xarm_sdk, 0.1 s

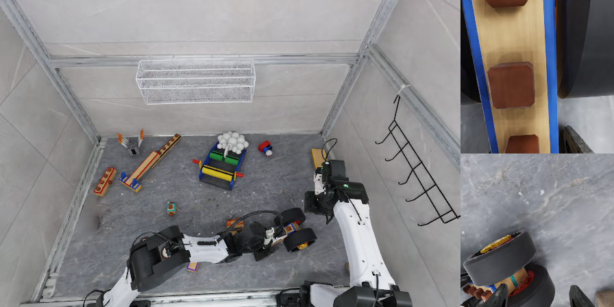R 264 -348 175, 29 -7 -95, -16 -99 2, 52. L 201 -220 14, 20 -75 -63, -97 -25 -1, 44. Camera -67 -30 912, 61 -4 -79, -5 -100 2
right.set_servo_cartesian([264.4, -348.3, 175.5, 178.5, -17.4, -8.9])
right.set_gripper_position(492)
left.set_servo_cartesian([200.7, -220.3, 13.5, -178.8, -51.2, -76.5])
left.set_gripper_position(418)

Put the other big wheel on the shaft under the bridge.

right.set_servo_cartesian([266.1, -345.2, 175.4, 179.3, -18.8, -8.9])
right.set_gripper_position(500)
left.set_servo_cartesian([202.7, -220.3, 21.7, -178.6, -52.1, -76.4])
left.set_gripper_position(430)
